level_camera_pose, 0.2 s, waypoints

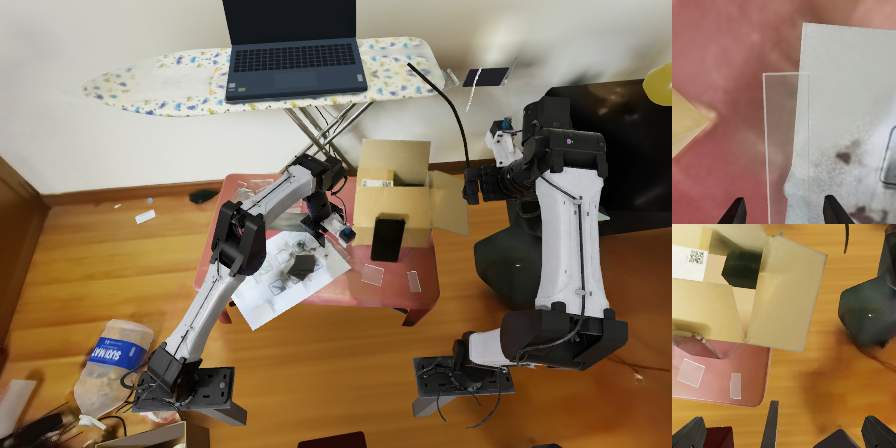R 305 554 464, -4 88 46, 100 0 7, 95. L -27 841 538, 19 96 -18, -73 2 -68, 48. Camera 859, -1 82 57, 100 1 0
R576639366496588546600500507095 L493710384519596482427502432048

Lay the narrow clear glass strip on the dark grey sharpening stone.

L492715384514596478426495433048
